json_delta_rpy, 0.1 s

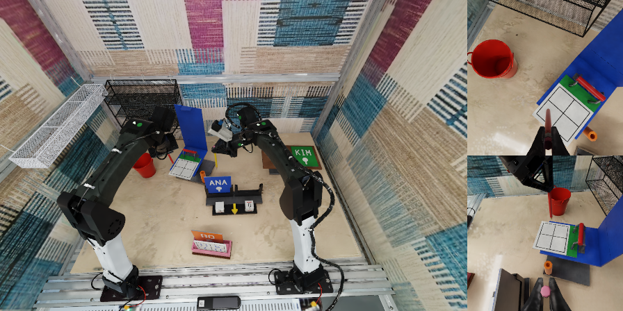R 425 8 250, 4 88 -48, 100 -6 -3, 8. L 441 209 240, 51 19 -84, 42 -91 5, 8. Camera -66 -59 784, 65 -1 -76, -3 -100 -1

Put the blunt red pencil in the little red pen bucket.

{"right": {"position": {"x": -2.1, "y": 17.0, "z": -1.2}, "rotation": {"roll": 0.4, "pitch": -0.4, "yaw": 0.0}, "grip": 0.00}, "left": {"position": {"x": 7.1, "y": 25.1, "z": 1.9}, "rotation": {"roll": -0.6, "pitch": -1.3, "yaw": 3.6}, "grip": 0.00}}
